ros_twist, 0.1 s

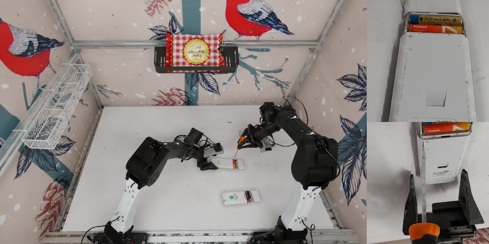R 369 -197 132, -4 62 -78, -99 9 12, 23. L 346 -91 18, -5 -80 -59, -100 5 2, 72. Camera -126 70 885, 64 -1 -77, -1 -100 0

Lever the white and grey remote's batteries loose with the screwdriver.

right_twist: {linear: {x: 0.000, y: 0.000, z: 0.000}, angular: {x: 0.00, y: 0.00, z: 0.00}}
right_gripper: {position: 0.012}
left_twist: {linear: {x: 0.001, y: 0.000, z: -0.004}, angular: {x: 0.00, y: 0.00, z: 0.00}}
left_gripper: {position: 0.072}
